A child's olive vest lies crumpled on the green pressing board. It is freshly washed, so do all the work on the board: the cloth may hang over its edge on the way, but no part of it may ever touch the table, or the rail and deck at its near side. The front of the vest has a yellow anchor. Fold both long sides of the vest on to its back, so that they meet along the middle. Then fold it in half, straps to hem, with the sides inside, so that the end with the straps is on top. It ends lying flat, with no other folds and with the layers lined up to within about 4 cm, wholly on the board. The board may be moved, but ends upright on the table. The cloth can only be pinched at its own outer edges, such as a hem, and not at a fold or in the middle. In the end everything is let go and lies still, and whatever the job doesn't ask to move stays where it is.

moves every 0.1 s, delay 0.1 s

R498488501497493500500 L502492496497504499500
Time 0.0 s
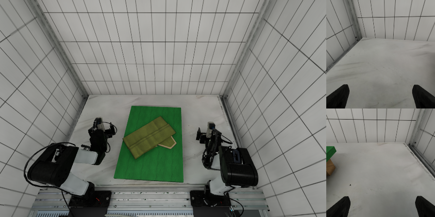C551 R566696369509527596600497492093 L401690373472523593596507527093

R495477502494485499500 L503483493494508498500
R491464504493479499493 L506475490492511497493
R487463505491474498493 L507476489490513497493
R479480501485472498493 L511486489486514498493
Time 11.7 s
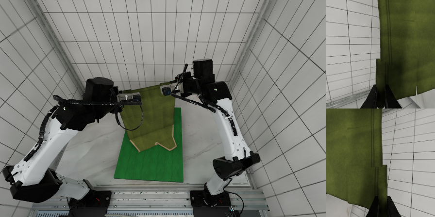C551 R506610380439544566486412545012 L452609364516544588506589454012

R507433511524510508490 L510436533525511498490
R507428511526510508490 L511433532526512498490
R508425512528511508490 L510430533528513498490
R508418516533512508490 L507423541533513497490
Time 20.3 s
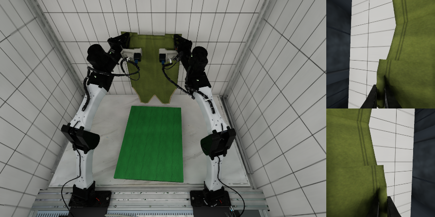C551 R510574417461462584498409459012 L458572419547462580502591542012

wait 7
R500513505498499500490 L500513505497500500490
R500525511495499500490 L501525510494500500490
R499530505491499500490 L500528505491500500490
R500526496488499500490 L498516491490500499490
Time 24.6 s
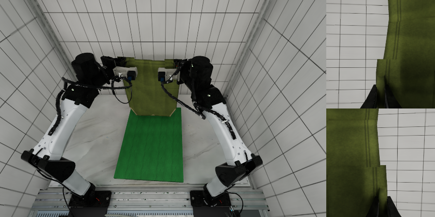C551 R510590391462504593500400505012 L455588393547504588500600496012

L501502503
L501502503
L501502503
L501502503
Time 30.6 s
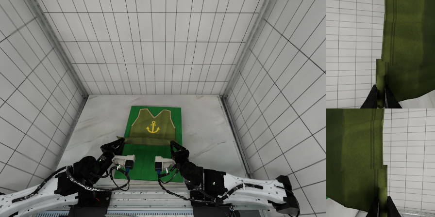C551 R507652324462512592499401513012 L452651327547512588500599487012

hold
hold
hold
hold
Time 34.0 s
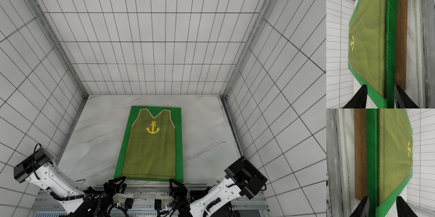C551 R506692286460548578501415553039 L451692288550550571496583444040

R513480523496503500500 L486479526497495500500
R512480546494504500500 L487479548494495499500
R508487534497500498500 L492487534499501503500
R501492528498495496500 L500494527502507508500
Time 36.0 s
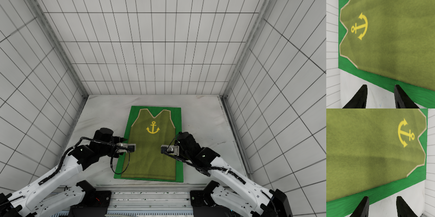C551 R513685337464576555504443582039 L448684340542574552499558418040

R485485537501493509500 L518483538503507492500
R486485548499494509500 L518484549502506493500
R488487538501495508500 L515487538503505494500
R487487536501494508500 L515489536502506494500
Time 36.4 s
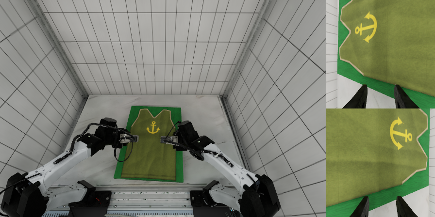C551 R511685348460577549505448585039 L450683351545575548500554416040

R489489538500494508500 L514490538501506494500
R490490548498495507500 L515491548499505494500
R493492537499496506500 L512494535500504495500
R492494533498495506500 L511496532499505495500
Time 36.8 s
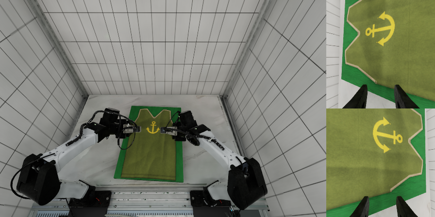C551 R509684360457578546505451587039 L453682364547575546501552414040

R493496534497495506500 L511497533498505495500
R495497544495496506500 L511498544496504495500
R496499533497497505500 L509499532497504496500
R496500530496497505500 L509501529496504496500
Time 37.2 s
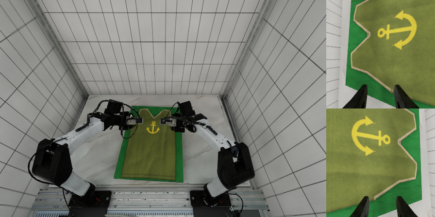C551 R509684372454579541505456590039 L455682376549576543501548412040

R496500531494496505500 L509502531495504495500
R496500543493497506500 L510502542494504495500
R499502532495497505500 L507504530495503496500
R499506528493497505500 L506507527494504496500
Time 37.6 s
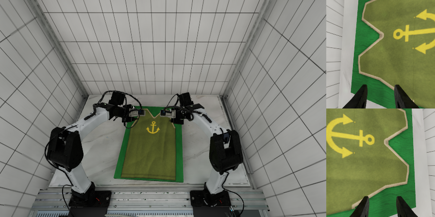C551 R508684384452579537506461592039 L457683388550577539502543410040

R497507529491496505500 L507508527492504495500
R497506538491497506500 L508507537492504495500
R499508528492497505500 L505509528493503495500
R501511518491497505500 L503512519492503496500
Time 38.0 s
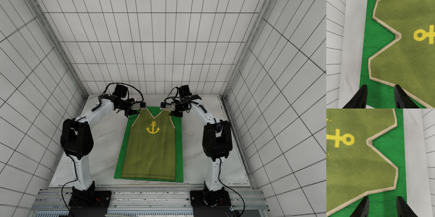C551 R507685394450580532506467594039 L459684397552578534503539408040

R499509514491497505500 L504511513492504496500
R498508517492498505500 L505509516493504496500
R500510514493498504500 L503511514494503496500
R501510510493498504500 L502512510494503496500
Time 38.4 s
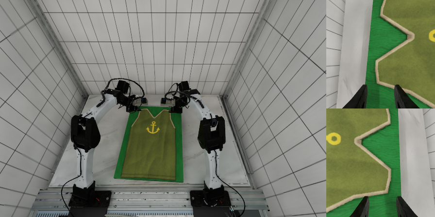C551 R507687400448582526505473596039 L459685404553580530503533406040

R501509507494498504500 L502511507495503496500
R501508508495498504500 L502509508496503496500
R501508507495499504500 L502509507496503496500
R500508508495499504500 L502509508496503496500
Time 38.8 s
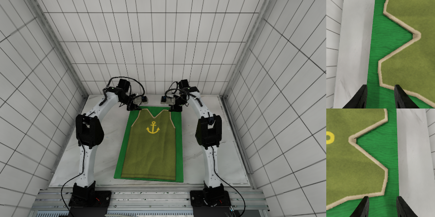C551 R507688404448582522505477597039 L460687407553581526503529404040

R500508508495499504500 L502510508496503496500
R500508506496499504500 L502509505497503496500
R501508502497499504500 L502509501498503497500
R502507500497499504500 L501507499498503497500
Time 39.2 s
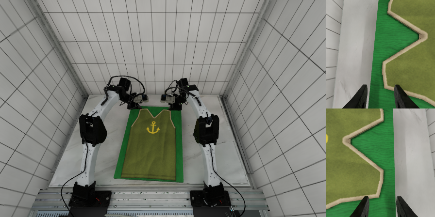C551 R507689405447583520505480598039 L460688409554581524504526404040

R501506501498499504500 L502506501499503496500
R501506501498499504500 L502506501499503496500
R501506502499499504500 L502505503500503496500
R501505502499499503500 L501505503500502497500
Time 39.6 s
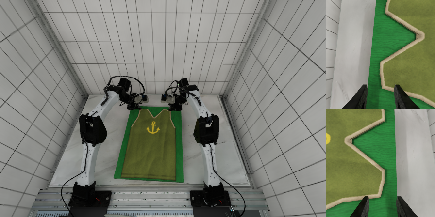C551 R507689405446582519505481598039 L460688408555580522503525403040

R500505502 L501503503
R499504501 L502500502
R498501501 L502498502
R499498501 L501498502
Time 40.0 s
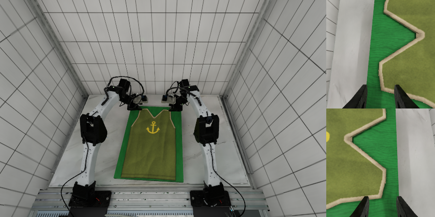C551 R507691405444581517505483598039 L460690408557580521502524403040

R500498501 L501499502
R500498501
hold
hold
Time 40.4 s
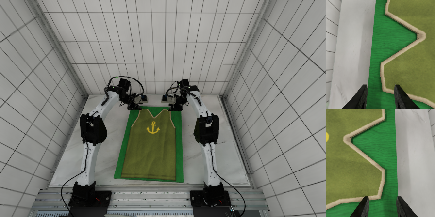C551 R507691406444581518505482598039 L460689409557579522502525403040

hold
R495504504499503500491 L505506503496498497490
R490509508498505500491 L509511506492496495490
R488512510497506500494 L511515506489495493494
R490512509497506499500 L508516498488495494500
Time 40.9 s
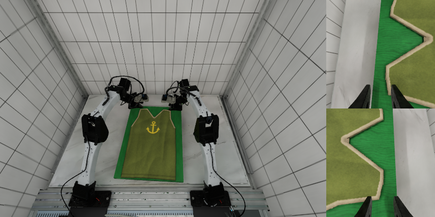C551 R506692407444581519508483598031 L462690413560577523505525403031

R492513505496504499500 L505516492489497496500
R495511503496503499500 L502511491491498498500
R498511502496502499500 L501513492492499499500
R499513499494502499500 L501516493492499500500
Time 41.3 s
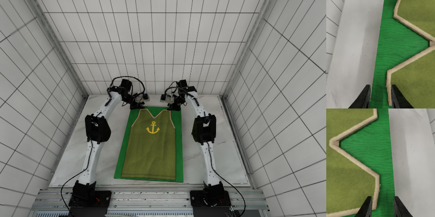C551 R505694409444581518510485598031 L463693413561576520507520402031

R499514497493502499500 L500515493493499500500
R499513497493501499500 L500513494493499499500
R499511496494501499500 L500510494494499499500
R500510496495501499500 L500510494494499500500
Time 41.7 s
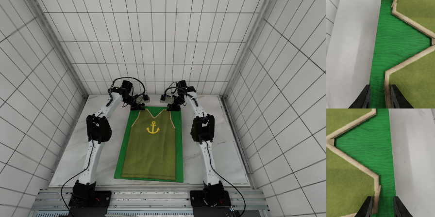C551 R504697410444581516510488599031 L464696412562576517507516402031

R500510495495501499500 L499510494495498501500
R500510495495501499493 L498510494495498501494
R500510495495501499493 L498510494495498501494
R501510496496501499500 L497510494495499502500
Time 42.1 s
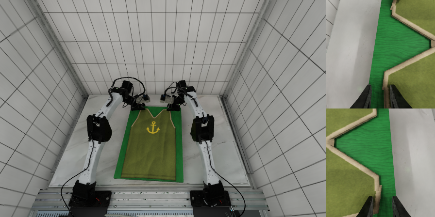C551 R504697409444581515510489599025 L464696412563576517507515401025

R501509497496501499500 L496510495496498502500
R501509497496501498500 L496509495496499502500
R501509497497501498500 L496509495496499502500
R501509497497501498476 L495509496497499504476
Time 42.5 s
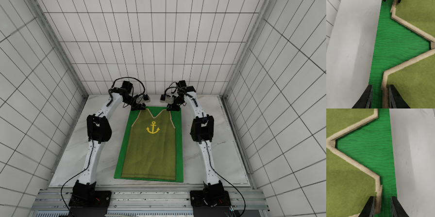C551 R504697409443581514511490599025 L465696412564575516508515401025

R502508497498501498476 L495508496497499503476
R503508499499501497489 L496507497498499503490
R503507499499501497489 L496507498498499503490
R503507499499500497489 L496506498498499503490
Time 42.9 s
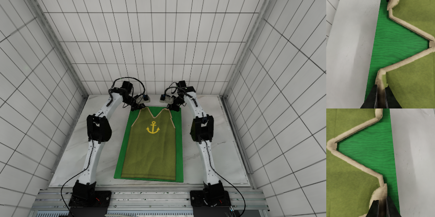C551 R503697409442580514511491599012 L465697412564575516508514401012

R503507498499500497490 L497506497498499502490
R503507499499500497490 L497506497498499502490
R503506500 L497506497498499502490
R503506500 L497506498498499502490
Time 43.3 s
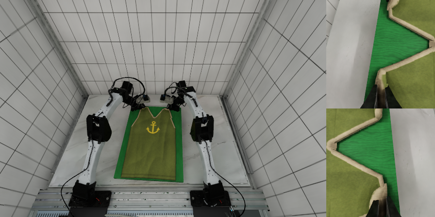C551 R503697409442580514511491599012 L465697411564575516508514401012

R503506500 L498505498
R503506500 L498506498
R503506500 L498505498
R503506500 L498505498
R503506500 L498505498
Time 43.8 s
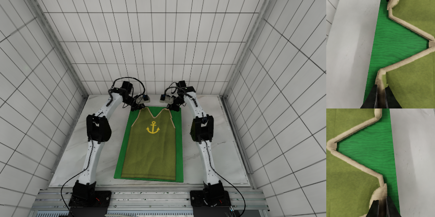C551 R503697409442580514511491599011 L464697411564575516508514401011

R503506500 L498505499
R503506500 L498505499
R503506500 L498505499
R503506500 L498505498
R502484490505498497490 L498484489503506502490
R501462481511495497490 L499463480507511502490
R500443470517494496490 L499445468513512502490
R495425466523494498490 L503427464519512499490
R491426483523495503490 L508428478521510495490
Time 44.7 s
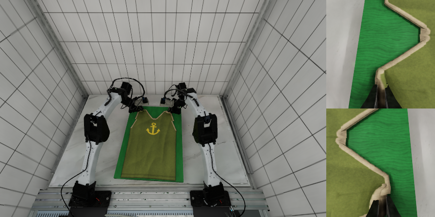C551 R506696397450586512507490599011 L459696399557582508502509400011

R488415484529495506490 L513415485529508492490
R489430497525497508490 L517432497526507490490
R491432479524497507490 L517433482526506491490
R487423472528497507490 L518424477531506490490
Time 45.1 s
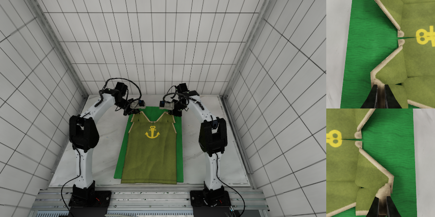C551 R506685390451584523505476597011 L458684391557581515499520402011

R488430476524497507490 L516431483528505490490
R487421473527497508490 L517420480532505489490
R488418473529498509490 L517414481535505489490
R492435477523498508490 L515432484528505490490
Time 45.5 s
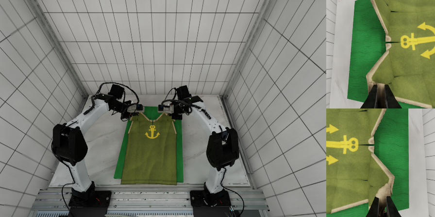C551 R505674378452580535502461592011 L458675379556578527497534406011

R490424474526498508490 L516421481531505490490
R491412485530498508490 L516410491534505489490
R492426488524498508490 L514424494528505490490
R492414492528498508490 L515410499532505489490
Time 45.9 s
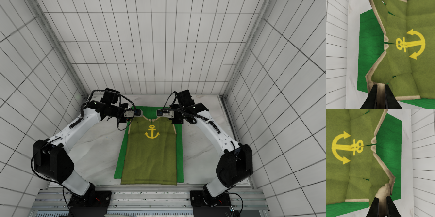C551 R503661370451574547500446584011 L458661371558572539495550414011

R495431498522498508490 L514427504526505490490
R494416499525497507490 L515414504529506491490
R494422501522497508490 L515422505525506491490
R494429500520496509490 L515427505523506491490
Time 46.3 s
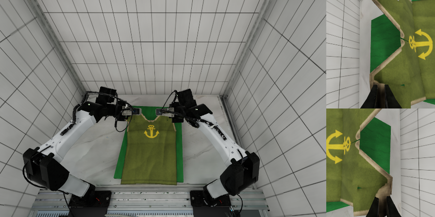C551 R503654370453569555500438579011 L458654371557568546496559419011

R495421496521496508490 L514414501526507491490
R495429495519496508490 L513422499523507491490
R494432495518496508490 L514427499522507490490
R495422494520496508490 L513416497524507491490
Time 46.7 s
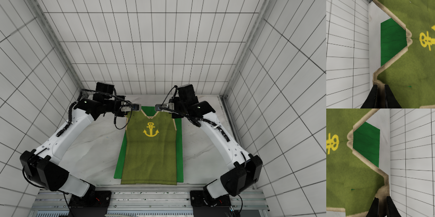C551 R503645372453564561500431573011 L459645373558563552496566425011

R496429493518496507490 L512424497522507491490
R496432494517495508490 L513427497521507491490
R496426493519495507490 L512419496524507491490
R497437492516495506490 L512427495521507492490
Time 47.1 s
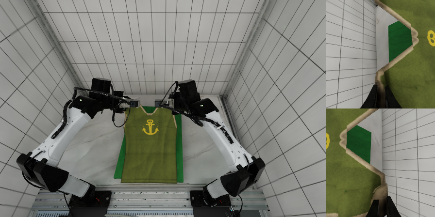C551 R503635372452559565500426567011 L459637374558559556496571429011

R496439493516496507490 L513429495521507492490
R496429493519495506490 L513420496524507492490
R496414493523495506490 L512407496527507493490
R496416493523495507490 L512411496526507492490
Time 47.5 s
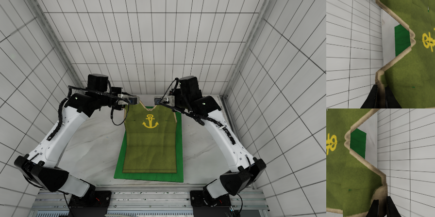C551 R502627373452555569499421562011 L459627374558554561496577436011

R498433490519496507490 L511428494522507492490
R499436489521496505490 L510433492524508493490
R499420491527495505490 L511418494530508494490
R498421490526495506490 L511419494529508493490
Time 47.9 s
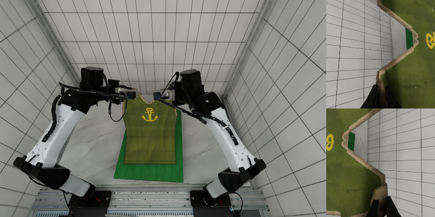C551 R502615374452546575497414551011 L459615375559546566495584446011

R499431490522495507490 L511426493526507492490
R499433492525496506490 L511427494529507492490
R499424496531495506490 L511419498534507492490
R499426495529495507490 L511421497533508492490
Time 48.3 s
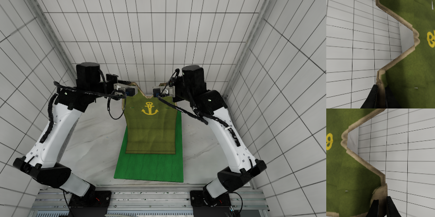C551 R502608375452539579496409542011 L459608377560539570495589455011

R499433492525495507490 L510428494529507492490
R501429496528496507490 L509423497532507492490
R502433494525496507490 L508428495529507492490
R503424499531496507490 L508419499535507492490
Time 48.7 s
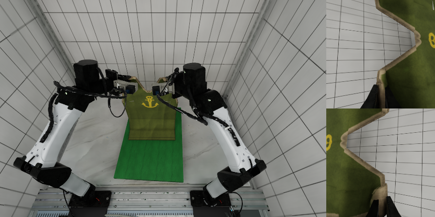C551 R500601378450528582494404528011 L461601380561529574494595468011

R503430494527496507490 L508425495531507492490
R503433490524496508490 L508429490528508492490
R505429494528496507490 L507423494532508492490
R506432493526496507490 L506426492530508493490
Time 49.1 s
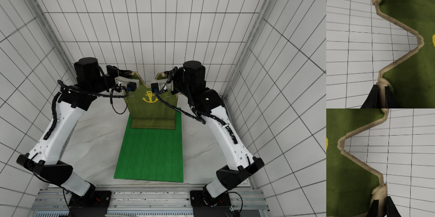C551 R499597381450519584493402518011 L462597383561521576494597478011

R506425499531495507490 L506419498536508493490
R506431494528495507490 L505425493532508493490
R505434488525495507490 L504429487529508493490
R505430490529494506490 L504425490533508493490
